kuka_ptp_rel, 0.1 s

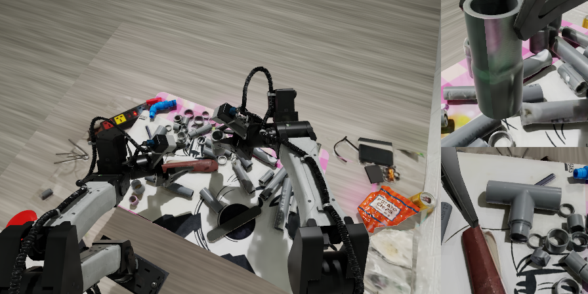R joints 30 126 109 -41 -55 -56, 376 149 177, -15 85 -50, 98 19 3, 37. L joints 27 72 22 12 65 35, 297 210 144, 71 -66 -26, -68 -73 -1, 65. Camera 57 -16 813, 41 21 -89, 45 -89 0

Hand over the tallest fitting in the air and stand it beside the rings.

R: PTP_REL {A1 0.08, A2 0.76, A3 1.30, A4 -0.59, A5 0.08, A6 -0.70}
R: GRIP(0.1)
L: GRIP(65.6)
